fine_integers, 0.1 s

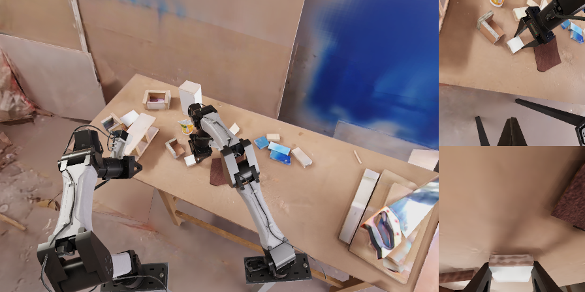R 443 26 20, -10 27 -96, -95 -31 2, 42. L 296 201 205, 40 -49 -77, -26 -87 42, 0. Camera -151 -45 959, 56 -2 -83, -6 -100 -1
44290,2617,1979,-23917,17432,3683,4234,29621,20108,20548,25614,-2182,6444,0

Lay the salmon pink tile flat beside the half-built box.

44385,2582,1562,-23960,17317,3550,0,29606,20104,20571,25613,-2185,6452,0
